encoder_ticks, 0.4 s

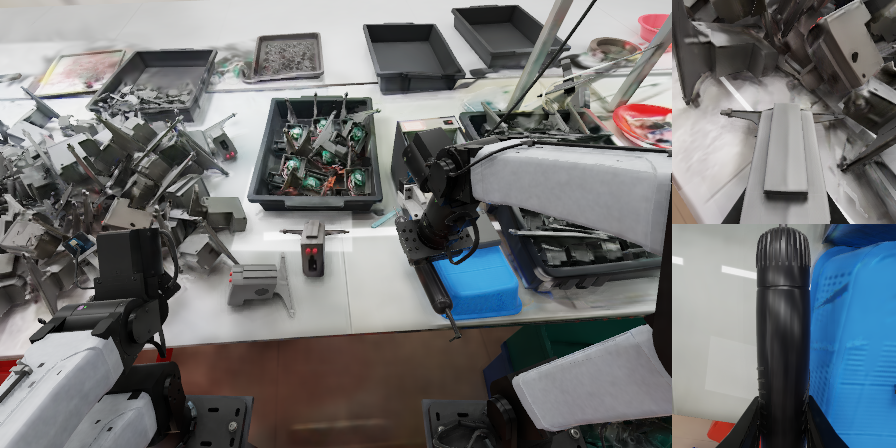R joints 20 84 51 -48 1 4, 254 -142 71, 15 4 -99, 27 -96 0, 31. L joints 6 38 10 -21 -30 -36, 191 338 69, 51 56 -65, 78 -62 7, 40. Camera -73 -6 569, 63 2 -78, 2 -100 -1
2271,3007,2626,1505,2057,2092,31,2122,2480,2162,1806,1704,1643,40

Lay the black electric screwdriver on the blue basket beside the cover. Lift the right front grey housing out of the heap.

2115,2907,2608,1434,2039,1989,0,2126,2440,2416,1501,1700,1689,0
